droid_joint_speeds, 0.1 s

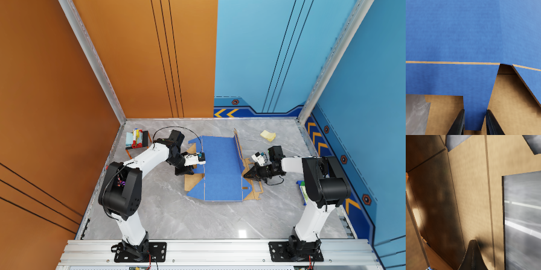R joints 4 107 52 -18 -48 19, 328 -158 14, 14 75 -64, -7 -64 -76, 0. L joints -20 101 72 -48 26 63, 322 113 82, 4 -48 -88, -100 -6 -2, 25. Camera -135 49 875, 65 1 -76, 0 -100 -1

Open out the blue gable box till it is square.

[0.00, -0.01, -0.02, 0.02, 0.00, 0.02, 1.00, -0.04, -0.17, -0.06, -0.08, 0.01, 0.01, 0.84]
